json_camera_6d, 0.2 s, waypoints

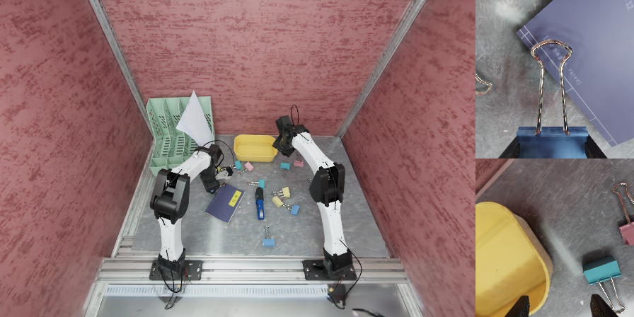R 231 -45 1009, 5 23 97, 79 59 -18, 53. L -132 144 939, -4 65 75, 45 68 -57, 48. Camera 886, 1 -61 -79
{"right": {"position": [0.231, -0.045, 1.009], "rotation": [0.614, -0.774, 0.153, 0.788, 0.589, -0.182], "gripper": 0.053}, "left": {"position": [-0.132, 0.144, 0.939], "rotation": [0.892, -0.320, 0.319, 0.451, 0.685, -0.573], "gripper": 0.048}}

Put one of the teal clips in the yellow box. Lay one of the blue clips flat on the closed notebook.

{"right": {"position": [0.242, -0.028, 1.008], "rotation": [0.501, -0.842, 0.200, 0.863, 0.468, -0.191], "gripper": 0.073}, "left": {"position": [-0.128, 0.144, 0.926], "rotation": [0.939, -0.236, 0.249, 0.341, 0.714, -0.611], "gripper": 0.035}}
